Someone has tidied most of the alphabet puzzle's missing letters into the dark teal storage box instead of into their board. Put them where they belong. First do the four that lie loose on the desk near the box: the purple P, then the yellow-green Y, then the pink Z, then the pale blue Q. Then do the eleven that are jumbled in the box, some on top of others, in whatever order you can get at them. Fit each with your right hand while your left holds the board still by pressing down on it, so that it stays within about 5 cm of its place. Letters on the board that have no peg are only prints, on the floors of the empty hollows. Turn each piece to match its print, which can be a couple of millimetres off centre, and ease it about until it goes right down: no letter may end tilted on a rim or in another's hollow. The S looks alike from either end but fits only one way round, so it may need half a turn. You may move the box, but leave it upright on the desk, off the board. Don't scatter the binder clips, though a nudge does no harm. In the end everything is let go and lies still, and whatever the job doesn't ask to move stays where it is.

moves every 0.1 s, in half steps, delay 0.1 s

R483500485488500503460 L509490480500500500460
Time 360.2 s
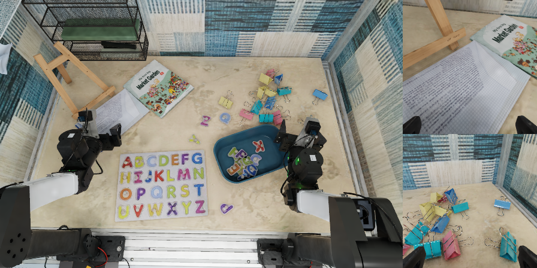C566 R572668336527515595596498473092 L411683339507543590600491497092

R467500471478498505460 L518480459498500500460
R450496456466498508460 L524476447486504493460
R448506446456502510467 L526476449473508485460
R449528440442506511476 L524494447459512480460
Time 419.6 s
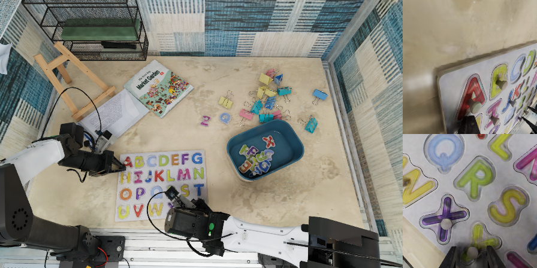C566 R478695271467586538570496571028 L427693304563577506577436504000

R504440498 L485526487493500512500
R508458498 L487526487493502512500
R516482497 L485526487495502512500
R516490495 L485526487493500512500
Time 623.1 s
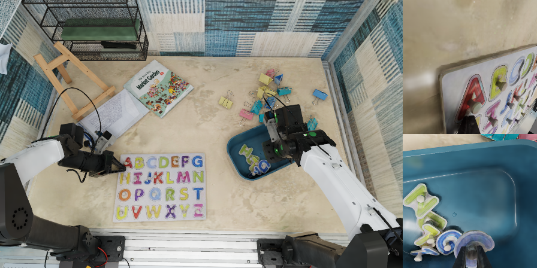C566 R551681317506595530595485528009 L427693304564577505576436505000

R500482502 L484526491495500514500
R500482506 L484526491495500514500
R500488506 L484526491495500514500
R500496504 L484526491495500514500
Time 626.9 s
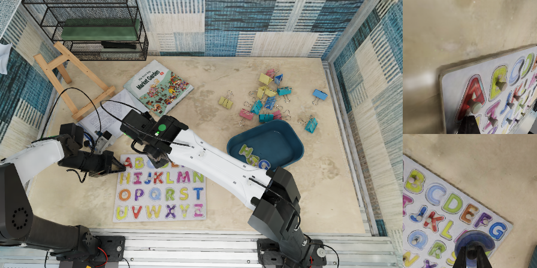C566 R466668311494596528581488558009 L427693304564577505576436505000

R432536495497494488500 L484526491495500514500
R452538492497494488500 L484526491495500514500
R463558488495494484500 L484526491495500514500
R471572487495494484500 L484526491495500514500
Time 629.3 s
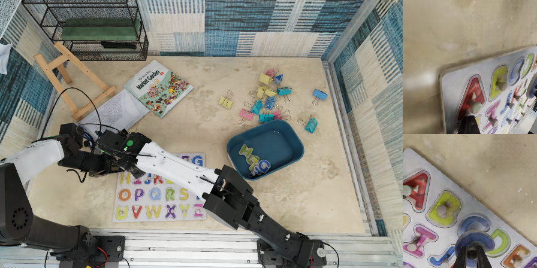C566 R447690309496597525575486565009 L427693304564577505576436505000

R506528496498498492500 L484526491495500514500
R504516498 L484526491495500514500
L484526491495500514500
R500494500 L484526491495500514500
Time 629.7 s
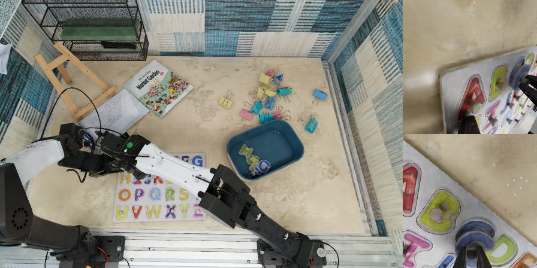C566 R448695308499597524574485566009 L427693304564577505576436505000

R498492502 L484526491495500514500
R498492502 L484526491495500514500
R498492502 L484526491495500514500
R498492502 L484526491495500514500
R498492502 L484526491495500514500
R498492502 L484526491495500514500
R500494502 L484526491495500514500
L484526491495500514500
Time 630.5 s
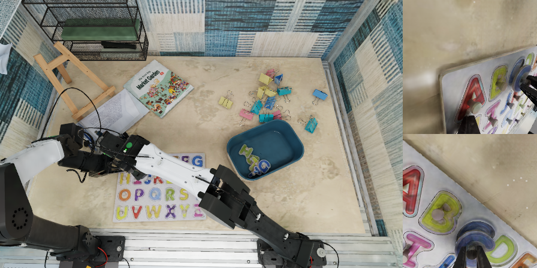C566 R447694309498597525573485566009 L427693304564577505576436505000

L484526491495500514500
L484526491495500514500
L484526491495500514500
L484526491495500514500
R500500504498500506500 L484526491495500514500
R502500508494500510500 L484526491495500514500
R502500506494500510500 L484526491495500514500
R496490502494500510500 L484526491495500514500
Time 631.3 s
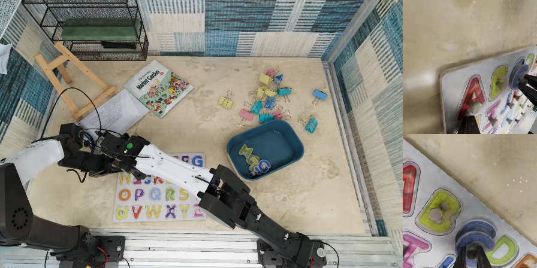C566 R448695308499597524573485566009 L427693304564577505576436505000

R496490502494500508500 L484526491495500514500
R496490500496500508500 L484526491495500514500
R496490500496500508500 L484526491495500514500
R496490500496500508500 L484526491495500514500
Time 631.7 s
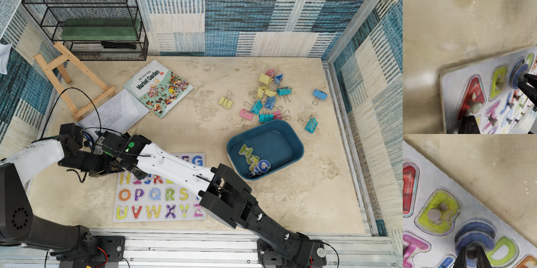C566 R448695308498597523574486566009 L427693304564577505576436505000

R496490500496500506500 L484526491495500514500
R496490500 L484526491495500514500
R496490500 L484526491495500514500
R496490500 L484526491495500514500
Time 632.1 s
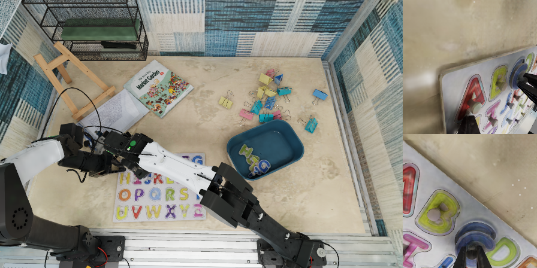C566 R448695308496598521574489566009 L427693304564577505576436505000

R498490500 L484526491495500514500
R498492502 L482526491495500514500
R500494502 L484526491495500514500
L484526491495500514500
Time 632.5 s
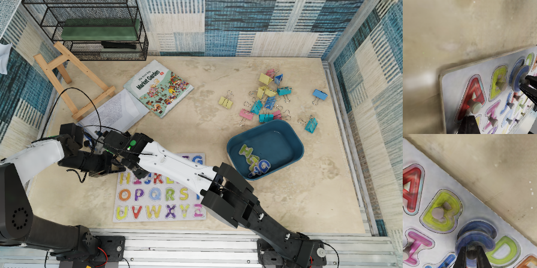C566 R447694308495598521574490566009 L427693304564577505576436505000

L484526491495500514500
L484526491495500514500
R500498506502500502500 L484526491495500514500
R500498508 L484526491495500514500
R502498508 L484526491495500514500
R504502506 L484526491495500514500
R504504504 L484526491495500514500
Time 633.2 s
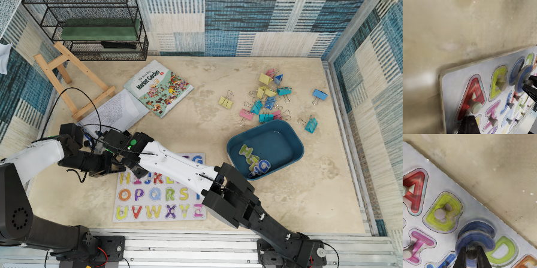C566 R447693309493597521574491567009 L427693304564577505576436505000

R504506502 L484526491495500514500
R504506502 L484526491495500514500
R504506502 L484526491495500514500
R504506502 L484526491495500514500
R504506500 L484526491495500514500
R502506500 L484526491495500514500
L484526491495500514500
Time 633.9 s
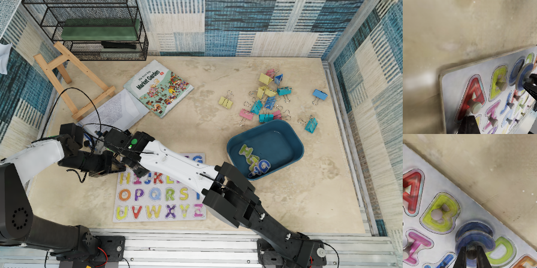C566 R447693309493597521574490566008 L427693304564577505576436505000

L484526491495500514500
L484526491495500514500
L484526491495500514500
R500504500500502502500 L484526491495500514500
R500508500498502502500 L484526491495500514500
R500510500 L484526491495500514500
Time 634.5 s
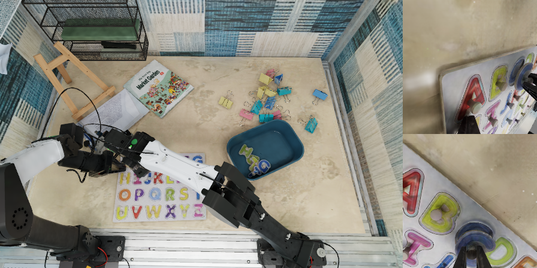C566 R448694309494597521574490566008 L427693304564577505576436505000

R498504500 L484526491495500514500
R498508500 L484526491495500514500
R500512498 L484526491495500514500
R500512496 L484526491495500514500
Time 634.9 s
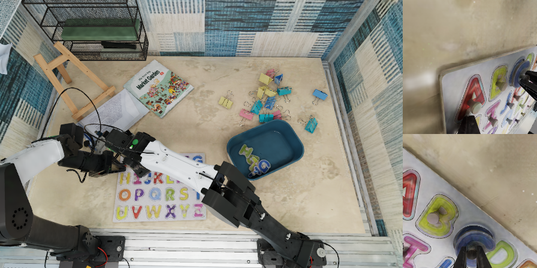C566 R448695310493597522574491566008 L427693304564577505576436505000

R500506496 L484526491495500514500
R500504496 L484526491495500514500
R500504496 L484526491495500514500
R500504496 L484526491495500514500
R500504496 L484526491495500514500
R500504496 L484526491495500514500
R500504496 L484526491495500514500
R502504496 L484526491495500514500
R502504498 L484526491495500514500
R502504498 L484526491495500514500
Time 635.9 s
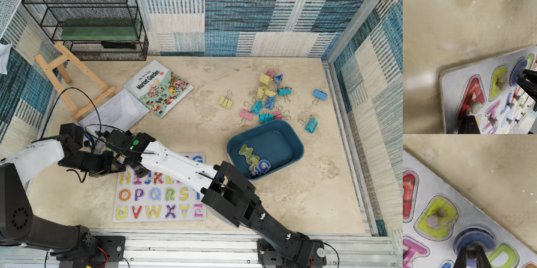C566 R447696310493597522574491566008 L427693304564577505576436505000

R502504498 L484526491495500514500
R502504498 L484526491495500514500
R498506500498500502500 L484526491495500514500
R494508502496500504500 L484526491495500514500
R492506504 L484526491495500514500
R490504504498500504500 L482526491495500514500
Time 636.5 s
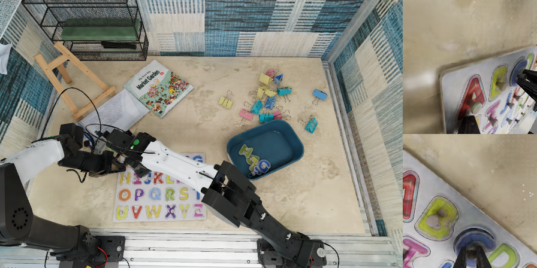C566 R447696310492597521575492566008 L427693304564577505576436505000

R488504507 L484526491495500514500
R488504507 L484526491495500514500
R488504507 L484526491495500514500
R488506507 L484526491495500514500
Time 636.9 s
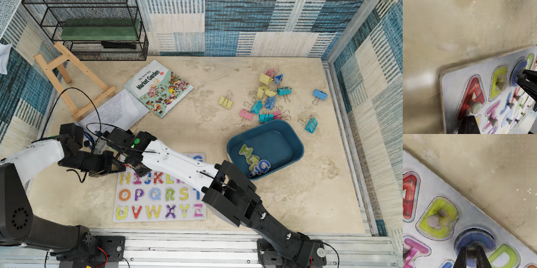C566 R447696310491598520575494566008 L427693304564577505576436505000

R490506506 L484526491495500514500
R490506506 L484526491495500514500
R492506506 L484526491495500514500
R494510504 L484526491495500514500
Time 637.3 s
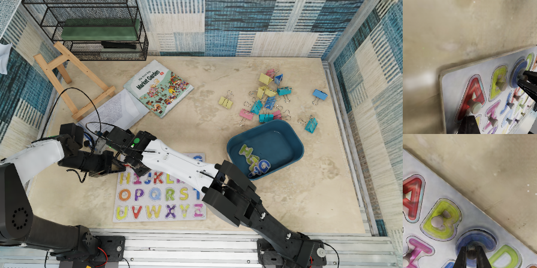C566 R446695310490598520575495566008 L427693304564577505576436505000

R498508502 L484526491495500514500
R502508500 L484526491495500514500
R502508500 L484526491495500514500
R502508500 L484526491495500514500
R502508500 L484526491495500514500
R504508500 L484526491495500514500
R504508500 L484526491495500514500
R504508500 L484526491495500514500
R504508500 L484526491495500514500
R504508500 L484526491495500514500
R502500498 L484526491495500514500
R502490498 L484526491495500514500
R502476496 L484526491495500514500
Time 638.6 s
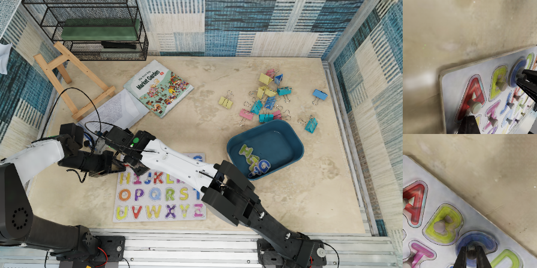C566 R445695311489597520575495566008 L427693304564577505576436505000

R504460496 L484526491495500514500
R510466496 L484526491495500514500
R514470495 L484526491495500514500
R516478495 L484526491495500514500
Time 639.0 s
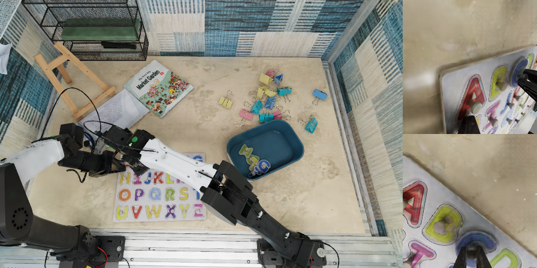C566 R445695311490598520575494566008 L427693304564577505576436505000

R518480493500500500500 L484526491495500514500
R518480493 L482526491495500514500
R518484493 L484526491495500514500
R518488493 L484526491495500514500
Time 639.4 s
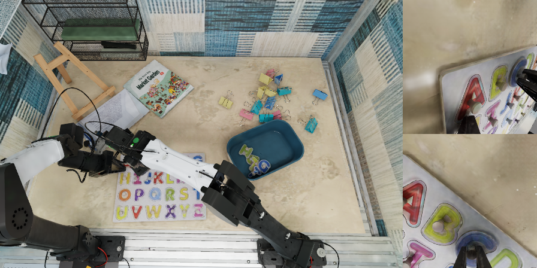C566 R445695311489597520575494566008 L427693304564577505576436505000

R518488493 L484526491495500514500
R518488493 L484526491495500514500
R518488493 L484526491495500514500
R518488493 L484526491495500514500
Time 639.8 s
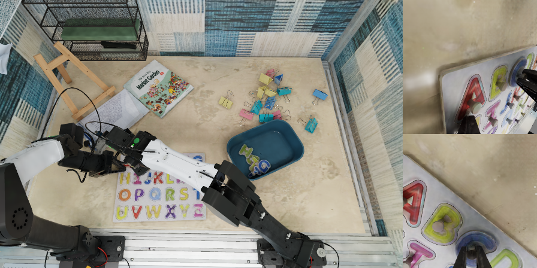C566 R445695311489597521575495566008 L427693304564577505576436505000

R518488493 L484526491495500514500
R518488493 L484526491495500514500
R516488493 L484526491495500514500
R514488495 L484526491495500514500
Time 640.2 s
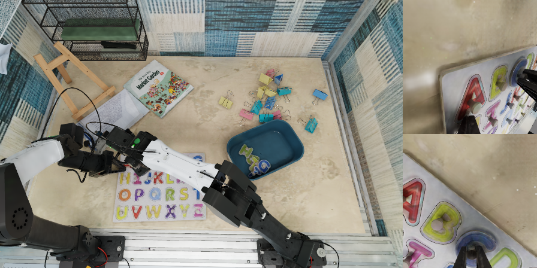C566 R446695310489597521575494566008 L427693304564577505576436505000

R510488496 L484526491495500514500
R500484502 L484526491495500514500
R498486502 L484526491495500514500
R494486504 L484526491495500514500
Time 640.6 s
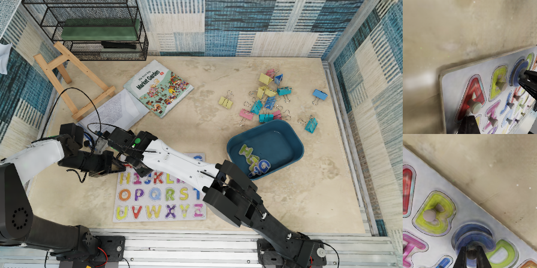C566 R449696309493598519575493566008 L427693304564577505576436505000

R490486504502500506500 L484526491495500514500
R488486507502500506500 L484526491495500514500
R488488505502500506500 L484526491495500514500
R488488505502500506500 L484526491495500514500
R488488505502500506500 L484526491495500514500
R488488505502500506500 L484526491495500514500
R494488502500500504500 L484526491495500514500
R500488500498502502500 L484526491495500514500
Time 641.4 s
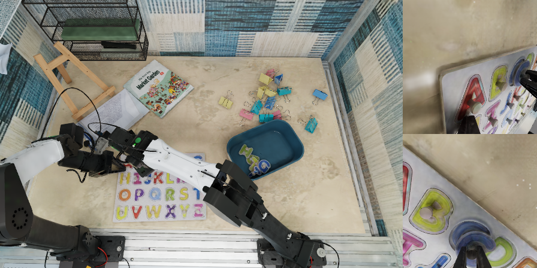C566 R449695309493598518575493566008 L427693304564577505576436505000

R502492498 L484526491495500514500
R498494498 L484526491495500514500
R490498500500500504500 L484526491495500514500
R490500498 L484526491495500514500
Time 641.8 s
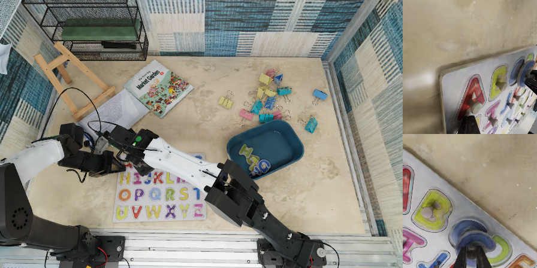C566 R449694310492598519575493566008 L427693304564577505576436505000

R492504498 L484526491495500514500
R494506496 L484526491495500514500
R494506496 L484526491495500514500
R494506496 L484526491495500514500
R494506496 L484526491495500514500
R494506496 L484526491495500514500
R496506496 L484526491495500514500
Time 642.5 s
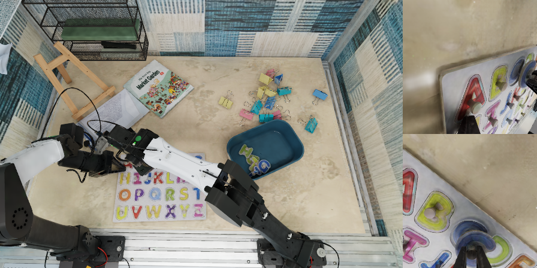C566 R449693310492598519575494566008 L427693304564577505576436505000

R498506498 L484526491495500514500
R500506498 L484526491495500514500
R502506498 L484526491495500514500
R502506498 L484526491495500514500
R502506498 L484526491495500514500
R504506500 L484526491495500514500
R504506498 L484526491495500514500
R504506498 L484526491495500514500
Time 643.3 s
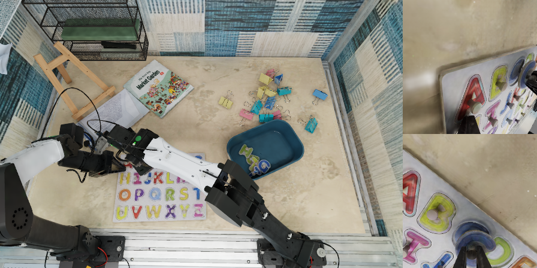C566 R448693310491598519575495565008 L427693304564577505576436505000

R502504498 L484526491495500514500
L484526491495500514500
L484526491495500514500
L484526491495500514500
R498504500 L484526491495500514500
R496506498 L484526491495500514500
R496508498 L484526491495500514500
R496510500 L484526491495500514500
R498516500 L484526491495500514500
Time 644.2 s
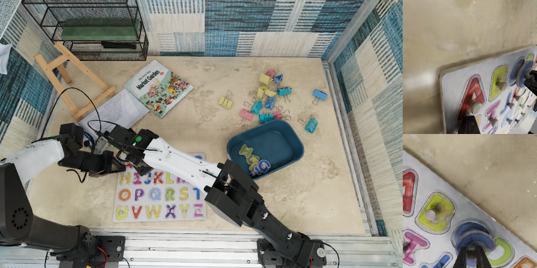C566 R448694310491598519576494565008 L427693304564577505576436505000

R498520500 L484526491495500514500
R500520500 L484526491495500514500
R500516498 L484526491495500514500
R502516498 L484526491495500514500
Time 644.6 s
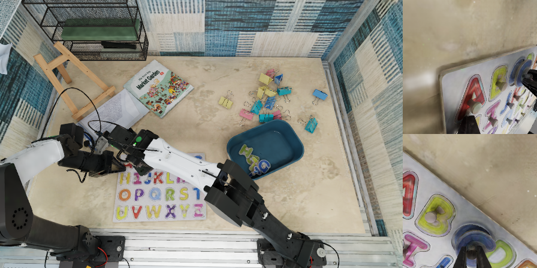C566 R448694310490598519576495565008 L427693304564577505576436505000

R502516498 L484526491495500514500
R502514498 L484526491495500514500
R500512498 L484526491495500514500
R502510500 L484526491495500514500
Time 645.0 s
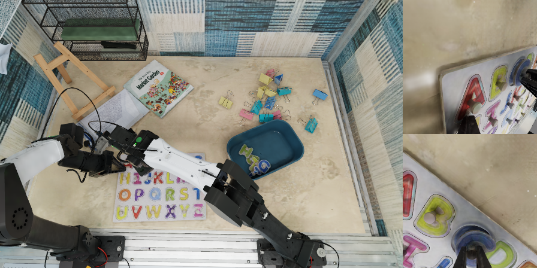C566 R448695310490598519576495565008 L427693304564577505576436505000

R502510500 L484526491495500514500
R502510500 L484526491495500514500
R502510498 L482526491495500514500
R502510500 L484526491495500514500
R500506500 L484526491495500514500
R500506500 L484526491495500514500
R500506500 L484526491495500514500
R500506500 L484526491495500514500
R500506500 L484526491495500514500
R500504500 L484526491495500514500
R500504500 L484526491495500514500
R500504500 L484526491495500514500
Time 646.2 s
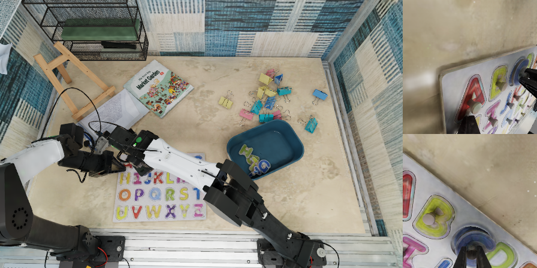C566 R448695310491598519576495565008 L427693304564577505576436505000

R502504500 L484526491495500514500
R502504498 L484526491495500514500
R498508502 L484526491495500514500
R494510506502498500500 L484526491495500514500
R492508508 L484526491495500514500
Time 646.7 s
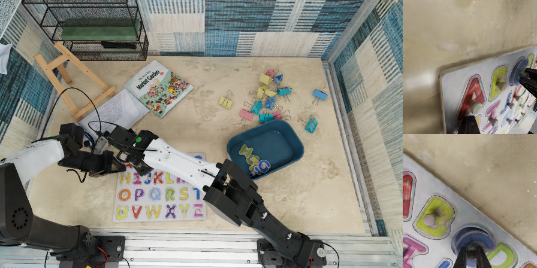C566 R448695310491598519576495565008 L427693304564577505576436505000

R490506510502500502500 L484526491495500514500
R488506511504500504500 L484526491495500514500
R487506513504500506500 L484526491495500514500
R487506513504500506500 L484526491495500514500
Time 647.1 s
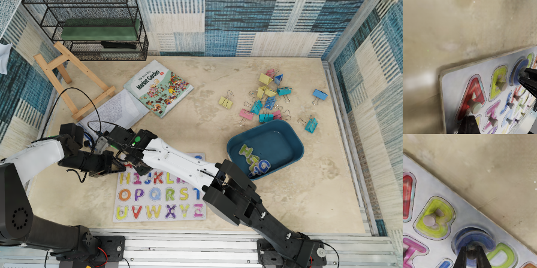C566 R448695310492598519576494565008 L427693304564577505576436505000

R487506513504500506500 L484526491495500514500
R486506511504500506500 L484526491495500514500
R486506511504500506500 L484526491495500514500
R486506511504500506500 L484526491495500514500
R486506511504500506500 L484526491495500514500
R487506513504500506500 L484526491495500514500
R486506511504500506500 L484526491495500514500
R486506511504500506500 L484526491495500514500
R486506511504500506500 L484526491495500514500
R489506513504500506500 L484526491495500514500
R486506511504500506500 L484526491495500514500
R486506511504500506500 L484526491495500514500
R490506500502502504500 L484526491495500514500
R492508494500506502500 L482526491495500514500
R494508492498508502500 L484526491495500514500
R498508494500496498500 L484526491495500514500
R502504496500486496500 L484526491495500514500
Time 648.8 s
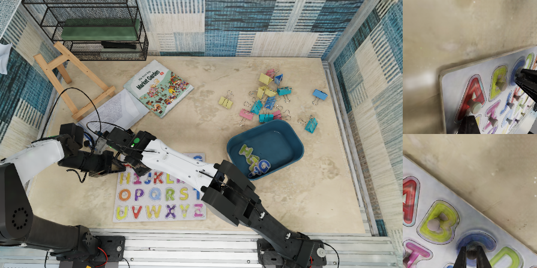C566 R447696310491598519577495564008 L427693304564577505576436505000

R498502500500494498500 L484526491495500514500
R494502504500504502500 L484526491495500514500
R492502504500510504500 L484526491495500514500
R488500509502504506500 L484526491495500514500
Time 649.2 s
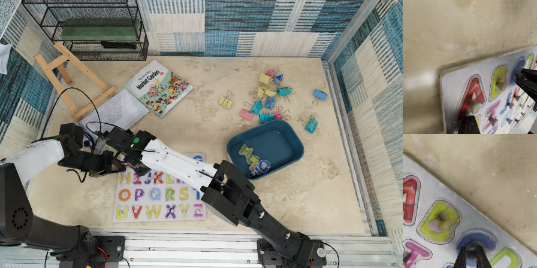C566 R447696310491598519576494565008 L427693304564577505576436505000

R487498513504498506500 L484526491495500514500
R487498513504496506500 L484526491495500514500
R486498511504496506500 L484526491495500514500
R484498511504498506500 L484526491495500514500
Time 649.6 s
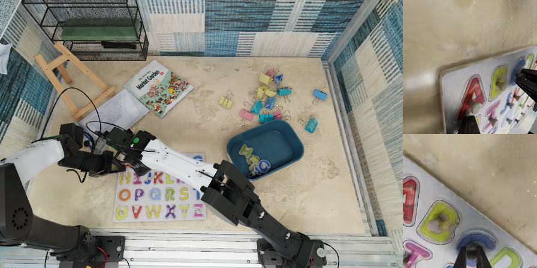C566 R447696310491598519576494565008 L427693304564577505576436505000

R484498509504498506500 L484526491495500514500
R486498511504498506500 L484526491495500514500
R486498511504498506500 L484526491495500514500
R486498511504498506500 L484526491495500514500
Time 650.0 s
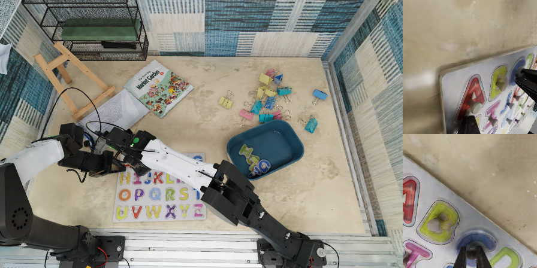C566 R447696310491598519576494565008 L427693304564577505576436505000

R486498509504498506500 L484526491495500514500
R486498509504498506500 L484526491495500514500
R486498509504498506500 L484526491495500514500
R486498509504498506500 L484526491495500514500
R486498509504498506500 L484526491495500514500
R486498509504498506500 L484526491495500514500
R492500506504498506500 L484526491495500514500
R496504504506498508500 L484526491495500514500
R498504502506498508500 L484526491495500514500
R498506502506498510500 L484526491495500514500
R500506502508498508500 L484526491495500514500
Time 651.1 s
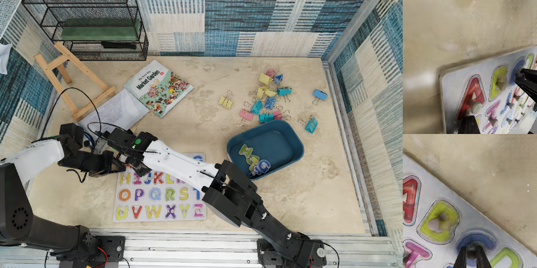C566 R447696310489597520576495565008 L427693304564577505576436505000

R500506502508498510500 L484526491495500514500
R500506502508498508500 L484526491495500514500
R500504502508492508500 L484526491495500514500
R500504502508486506500 L484526491495500514500
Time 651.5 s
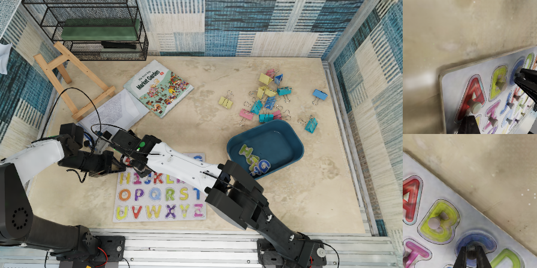C566 R447696310485596523576496565008 L427693304564577505576436505000

R500504502506500504500 L484526491495500514500
R500504502504518502500 L484526491495500514500
R502504502504518502500 L484526491495500514500
R502504502504516502500 L484526491495500514500
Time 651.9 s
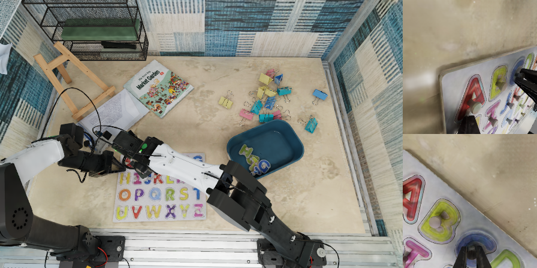C566 R447696310483595525575496566008 L427693304564577505576436505000

R502504502502500500500 L482526491495500514500
R500504502502486500500 L484526491495500514500
R504508500500490500500 L484526491495500514500
R504512496500496498500 L484526491495500514500
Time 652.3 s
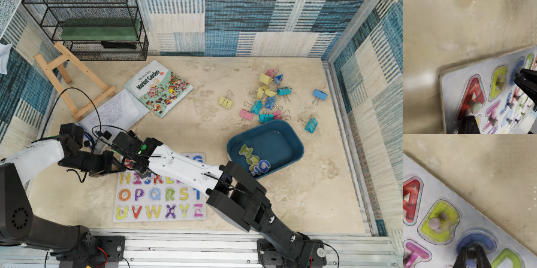C566 R447696310483595526576496565008 L427693304564577505576436505000

R502510494 L484526491495500514500
R502508494 L484526491495500514500
R504508498 L484526491495500514500
R504508498 L484526491495500514500
R504508498 L484526491495500514500
R504508498 L484526491495500514500
R504508498 L484526491495500514500
R504508498 L484526491495500514500
R504508496 L484526491495500514500
R504508496 L484526491495500514500
R504508498 L484526491495500514500
R504508498 L484526491495500514500
R504508498 L484526491495500514500
R504508498 L484526491495500514500
R504508498 L484526491495500514500
R502502498500500500521 L484526491495500514500
R500498498500500500521 L484526491495500514500
